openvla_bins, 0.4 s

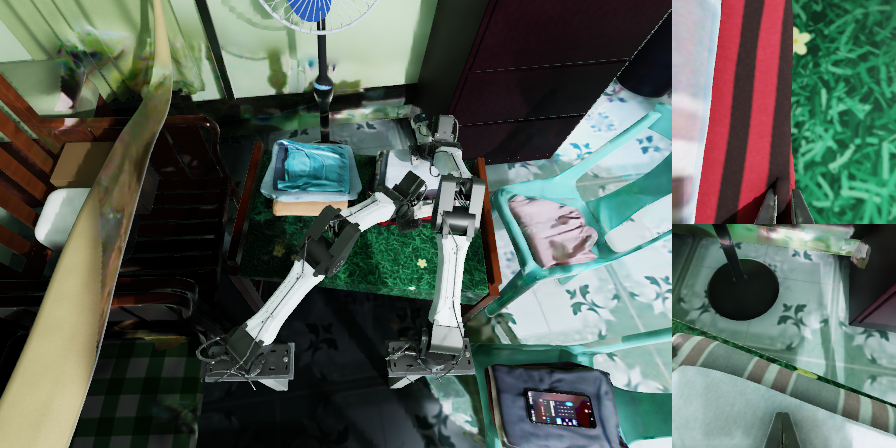R 265 -243 1203, -18 -21 96, 96 -26 13, 0. L 254 -9 1135, 53 25 81, 5 95 -32, 9. Camera 1029, 0 -48 -88

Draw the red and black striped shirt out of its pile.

128 128 128 127 127 128 0 125 159 108 129 129 127 0
